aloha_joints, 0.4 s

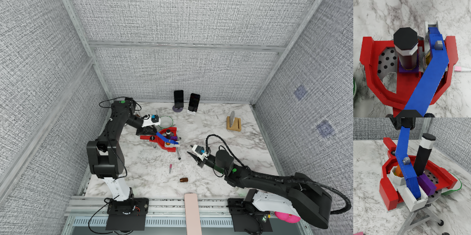R joints 50 71 22 37 -3 -16, 236 -11 175, 59 78 -22, 80 -54 26, 30. L joints 1 104 93 -81 45 94, 329 187 206, -1 -70 -71, -100 5 -3, 26. Camera -100 82 882, 62 -2 -79, 0 -100 2
[0.010, 1.807, 1.627, -1.417, 0.783, 1.645, 0.26, 0.875, 1.241, 0.379, 0.646, -0.056, -0.274, 0.31]

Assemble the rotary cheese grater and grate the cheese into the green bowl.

[0.011, 1.807, 1.638, -1.437, 0.756, 1.653, 0.23, 0.875, 1.241, 0.379, 0.646, -0.056, -0.274, 0.30]
